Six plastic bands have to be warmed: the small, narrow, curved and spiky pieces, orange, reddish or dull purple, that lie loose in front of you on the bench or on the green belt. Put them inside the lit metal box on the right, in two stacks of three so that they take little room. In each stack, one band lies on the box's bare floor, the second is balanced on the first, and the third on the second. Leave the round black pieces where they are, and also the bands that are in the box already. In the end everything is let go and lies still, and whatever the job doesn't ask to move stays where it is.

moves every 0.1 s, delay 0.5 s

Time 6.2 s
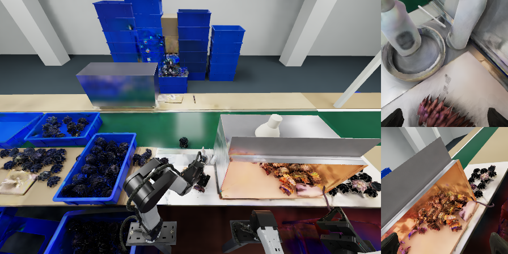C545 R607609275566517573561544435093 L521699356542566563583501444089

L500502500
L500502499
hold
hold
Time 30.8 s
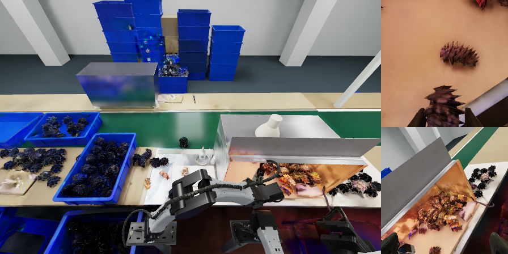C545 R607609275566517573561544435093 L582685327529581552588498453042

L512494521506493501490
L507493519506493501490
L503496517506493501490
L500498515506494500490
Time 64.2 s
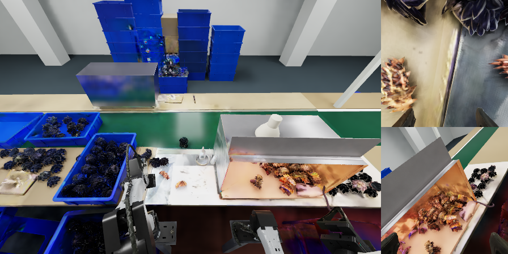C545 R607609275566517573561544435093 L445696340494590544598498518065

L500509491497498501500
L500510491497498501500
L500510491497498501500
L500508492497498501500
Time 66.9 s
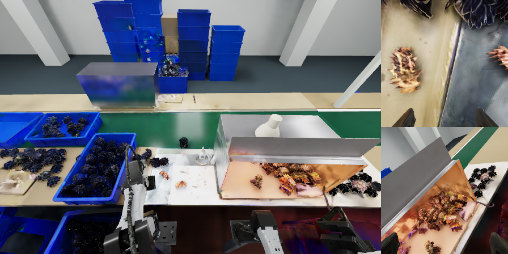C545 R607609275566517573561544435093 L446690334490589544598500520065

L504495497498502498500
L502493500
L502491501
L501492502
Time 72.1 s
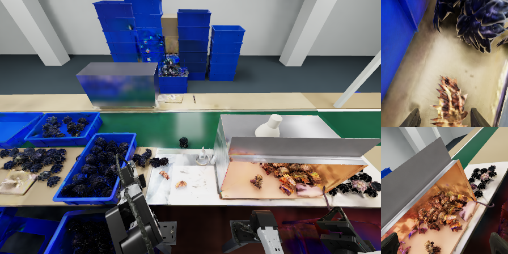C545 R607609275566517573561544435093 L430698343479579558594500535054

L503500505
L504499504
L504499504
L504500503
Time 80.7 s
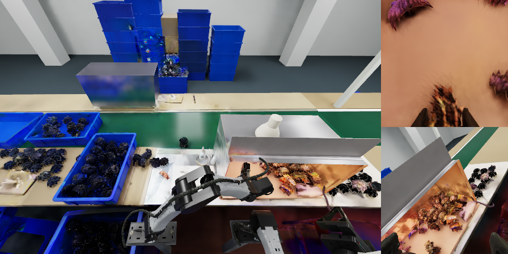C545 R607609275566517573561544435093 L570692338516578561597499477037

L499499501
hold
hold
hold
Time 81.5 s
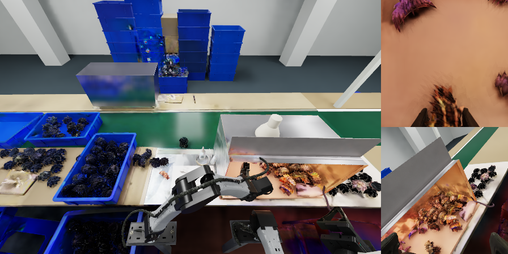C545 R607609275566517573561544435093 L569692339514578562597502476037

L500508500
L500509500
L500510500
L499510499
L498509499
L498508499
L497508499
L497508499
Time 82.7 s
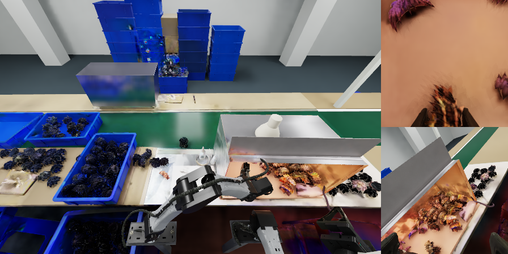C545 R607609275566517573561544435093 L570693339514577562597501476037

hold
hold
L500500500500500500524
L500499500500500500524
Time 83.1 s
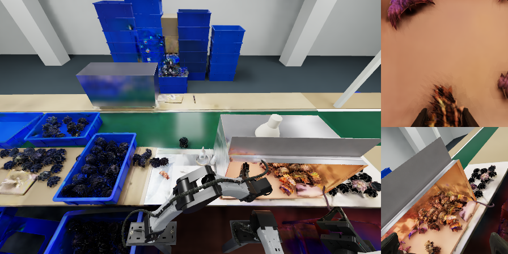C545 R607609275566517573561544435093 L569695339514577562597502476037

L500499500500500500519
hold
hold
hold
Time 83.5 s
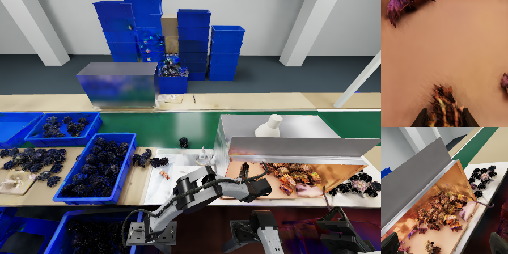C545 R607609275566517573561544435093 L569695339514577562597501476040

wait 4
L499486495
L497473490
L495461483
L496448479502499497500
L496441473504499495500
L492443470505498494500
L484452468506497495500
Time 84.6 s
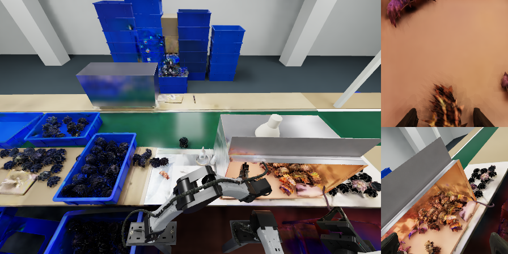C545 R607609275566517573561544435093 L568696339512578561597504476059

L479461467507496496500
L472470466507493497500
L469475466508490498500
L465479469508486498500
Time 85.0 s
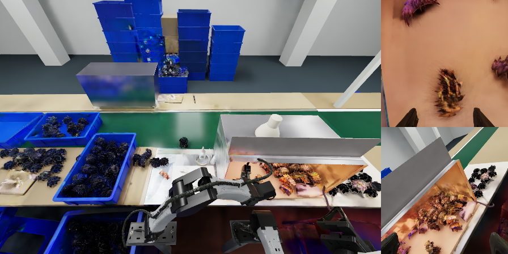C545 R607609275566517573561544435093 L567685331513577563597504475059

L460481471509483498500
L454488472506484499500
L447495472503485502500
L442499482501485503500
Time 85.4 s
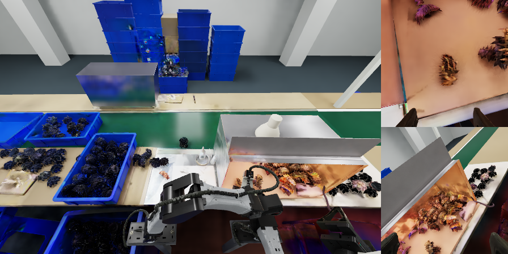C545 R607609275566517573561544435093 L562675319513570570598502480059

L438501494500484503500
L440500503499484502500
L444498509498484500500
L448497512497485498500
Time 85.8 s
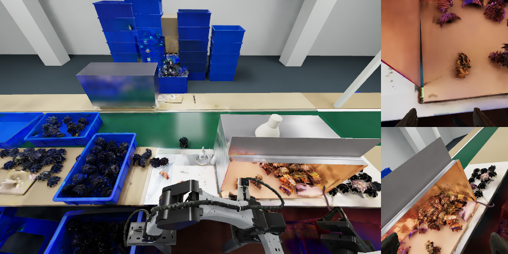C545 R607609275566517573561544435093 L554672313506564577600498494059

L449500515496485499500
L450502516495485499500
L454503516494485499500
L455504516494485499500
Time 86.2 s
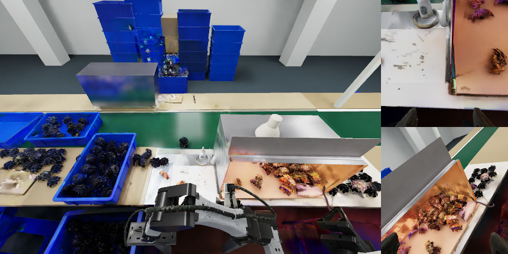C545 R607609275566517573561544435093 L538675313493562578600502508059

L458505516494485498500
L458506516494485497500
L460506516494485497500
L461506516494486497500
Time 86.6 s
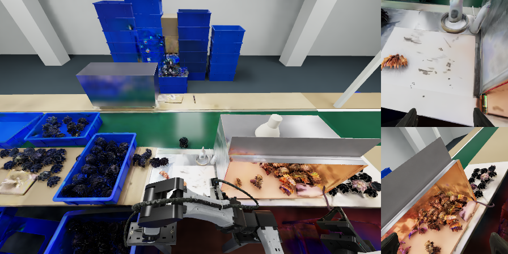C545 R607609275566517573561544435093 L523676320481563575597502523059

L463507516493486497500
L463508516493487497500
L464508516494487497500
L465508516494488497500
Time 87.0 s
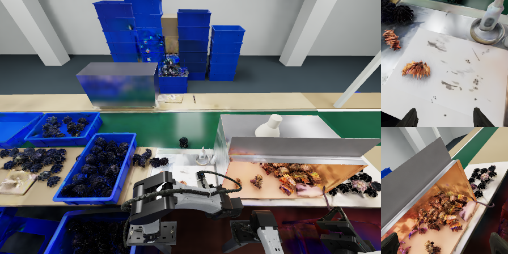C545 R607609275566517573561544435093 L508678328469566568591501541059

L466508516494488496500
L466508517494488496500
L467508517494488495500
L480505510495493496500
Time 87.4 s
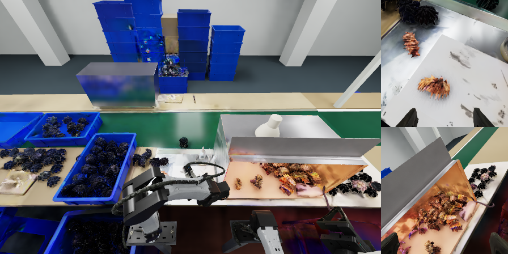C545 R607609275566517573561544435093 L497680335460569560584501555059

L484505508496494496500
L486504507496495496500
L482505508496494496500
L486505505496496497500
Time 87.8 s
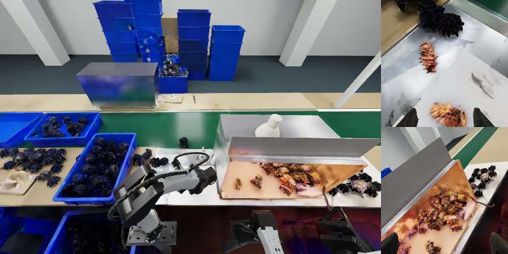C545 R607609275566517573561544435093 L484683342452572550573501569059

L491505503496497497500
L493504502497498497500
L492504502497497497500
L493504501497497497500
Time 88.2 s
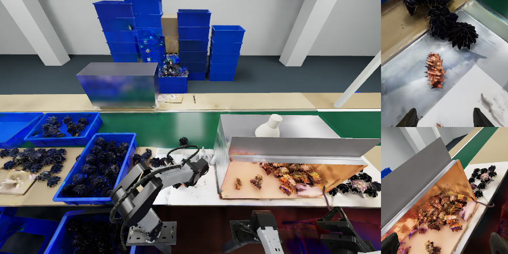C545 R607609275566517573561544435093 L477684347449574544565500576059

L494505501496498498500
L494505500496498498500
L495505501496498498500
L496504500497498497500
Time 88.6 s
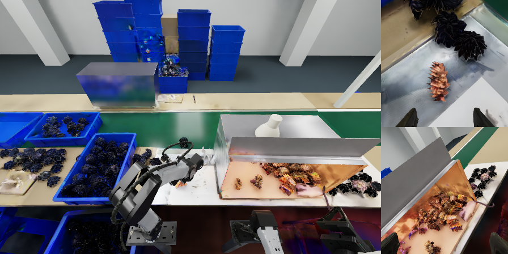C545 R607609275566517573561544435093 L473685349448574542562499578059

L499503499497499497500
L502502498497500497500
L503502498497501498500
L503502498497501498500
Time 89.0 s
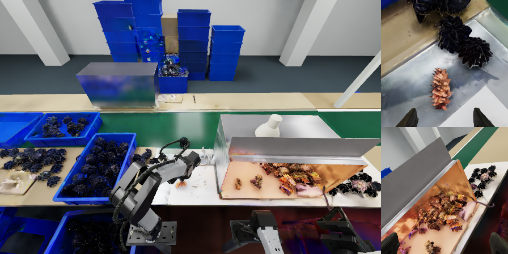C545 R607609275566517573561544435093 L471686350447575540560500580059

L503501498498501498500
L502501498
hold
hold
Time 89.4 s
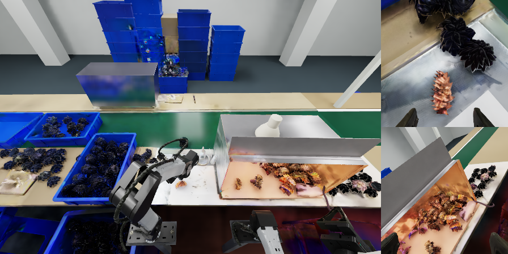C545 R607609275566517573561544435093 L470686350447575539559500581059

hold
hold
L499498500
hold
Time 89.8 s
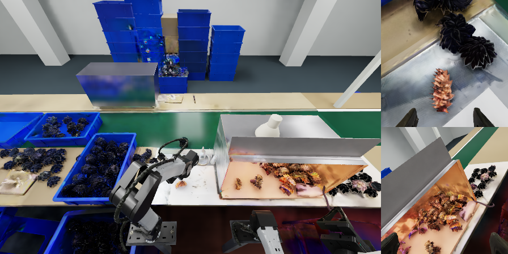C545 R607609275566517573561544435093 L471687350448577538560501580059

hold
hold
hold
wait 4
L497507501
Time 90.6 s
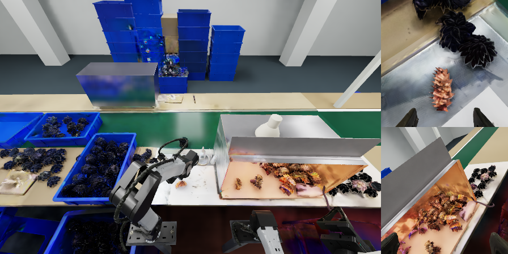C545 R607609275566517573561544435093 L471687350449577538560501580059

L494514502500499500500
L491520504
L491524505
L495519505
L497518506
L498517507
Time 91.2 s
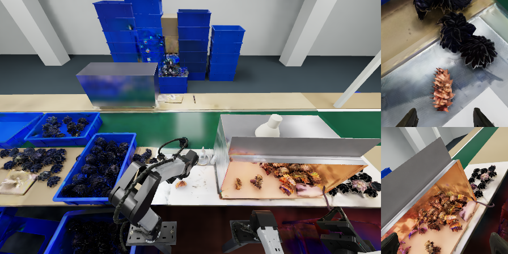C545 R607609275566517573561544435093 L470687350448577538559501580059

L498517505
L498517503
L499516503
L498516502
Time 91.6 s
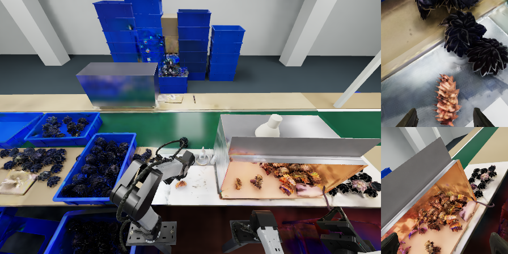C545 R607609275566517573561544435093 L467691351448577537559501581059

L498516502
L498515502
L498515502
L498514501
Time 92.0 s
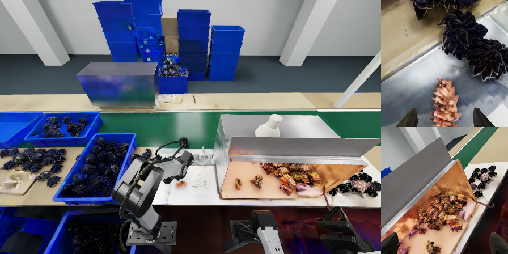C545 R607609275566517573561544435093 L466694352448577537559501581059

L499512500
L500511499
L501510499
L501510498
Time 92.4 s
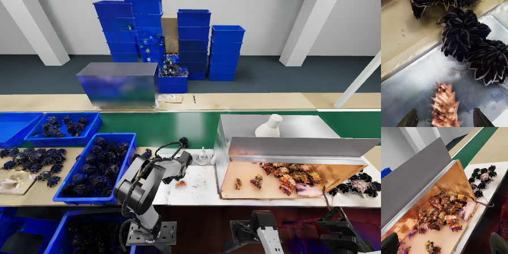C545 R607609275566517573561544435093 L464696353448577537559501581059

L500510497
L500509497
L500508498
L501504500
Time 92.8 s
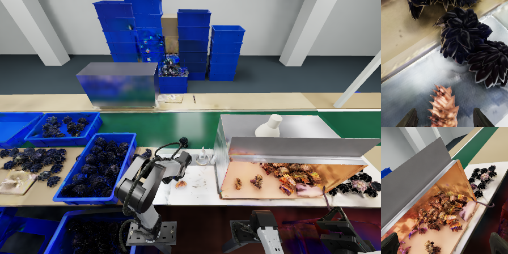C545 R607609275566517573561544435093 L464697354448577538559500581059

L501502501
hold
hold
hold
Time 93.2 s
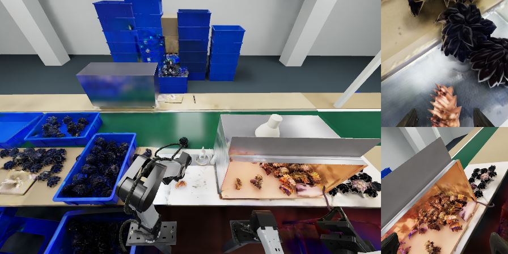C545 R607609275566517573561544435093 L464699353448577537559502581059

hold
L500500499499500500460
L500500499499500500460
L500500499500500500470
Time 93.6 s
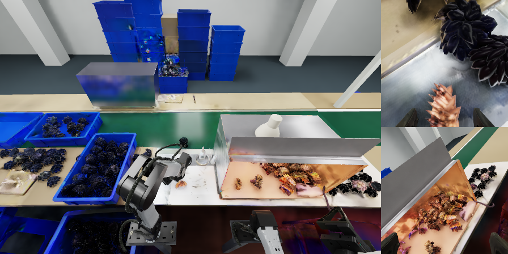C545 R607609275566517573561544435093 L464699353448577537559501581059

L500499500500500500477
L500499500500500500477
L500499500500500500477
L501485500
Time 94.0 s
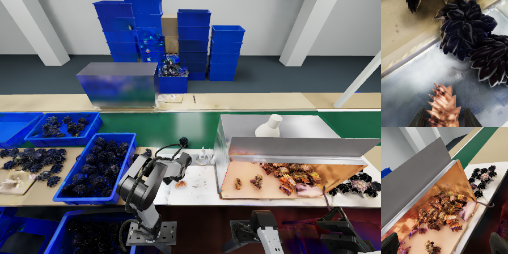C545 R607609275566517573561544435093 L465699353449577537559501581035

L502470499501501501490
L511460495502504501490
L520454493504506501490
L527460486503509503490
L527467480503509505490
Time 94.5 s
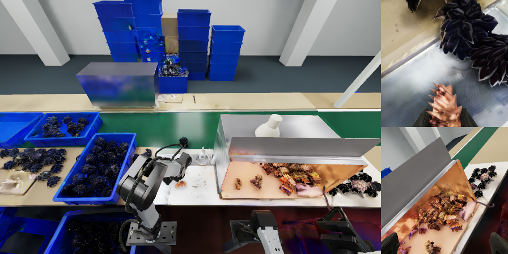C545 R607609275566517573561544435093 L464699353448578536559502581035

L526472477504510506490
L527473478506510506490
L528474480507509505490
L529475481508509504490
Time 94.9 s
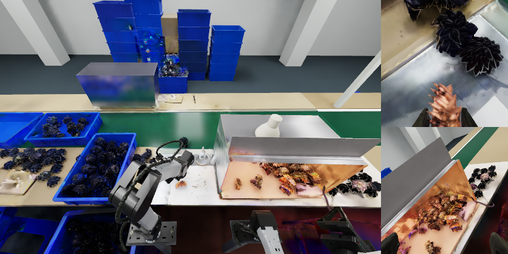C545 R607609275566517573561544435093 L471689351452577542566500576035

L529477481509509503490
L529480481509509504490
L530482481509509504490
L531483482508509504490
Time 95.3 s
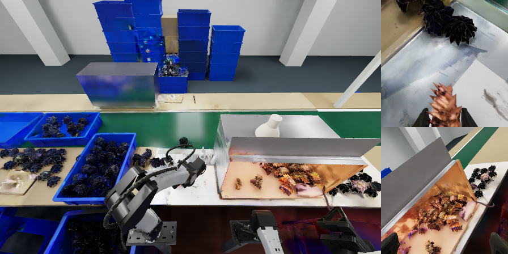C545 R607609275566517573561544435093 L484684342457575550578503563035

L530484482508510503490
L530484483509510503490
L531485483509510503490
L533486483509511503490
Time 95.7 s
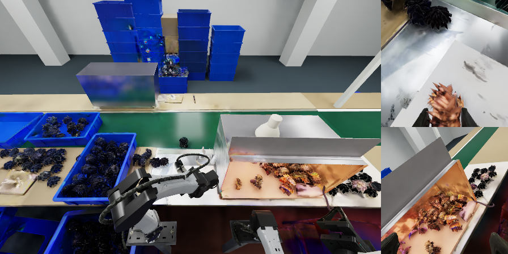C545 R607609275566517573561544435093 L494681335462572558585502552035

L533486484509511502490
L533485484509511502490
L535485485509512502490
L537486485509512502490
